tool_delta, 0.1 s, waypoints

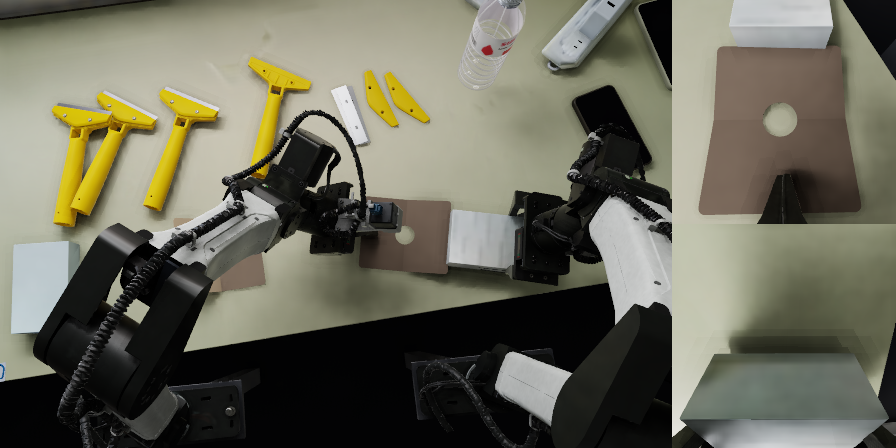R 268 767 131, -18 98 0, -11 -2 -99, 79. L 52 780 154, 73 68 -9, -11 -1 -99, 0. Camera 796, 0 98 21, 100 0 0

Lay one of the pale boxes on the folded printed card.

R478499483500489499489 L488500501502495498500
